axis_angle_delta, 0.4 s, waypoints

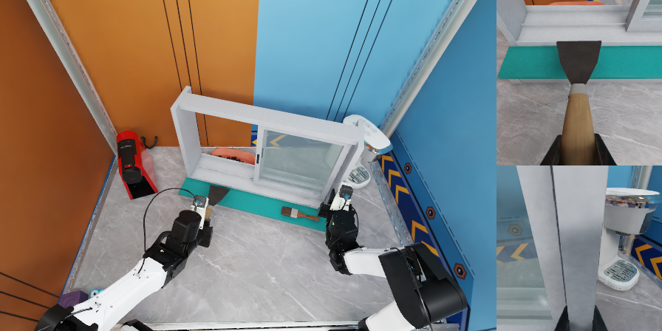R 411 -280 162, 96 -27 -10, -27 -96 0, 17. L 331 160 127, 76 -22 -61, -29 -96 -1, 27. Camera -54 52 901, 62 -4 -78, -3 -100 3

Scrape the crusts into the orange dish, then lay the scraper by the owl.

right position: 0.1 0.0 0.5; rotation: 0.48 -0.87 0.14 1.4; gripper: 5.2
left position: -1.8 3.2 -1.2; rotation: 0.07 -0.14 0.99 10.7; gripper: 0.0
